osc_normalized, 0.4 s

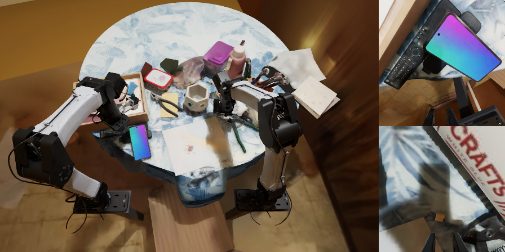R 377 -184 38, 16 -2 -99, -7 -100 1, 21. L 255 245 132, -2 1 -100, -61 -79 1, 15. Camera -127 -16 857, 48 -1 -88, -1 -100 1

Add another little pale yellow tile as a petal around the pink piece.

[0.004, 0.009, -0.033, 0.000, 0.000, 0.000, 0.54, 0.000, 0.000, 0.000, 0.000, 0.000, 0.000, 0.71]
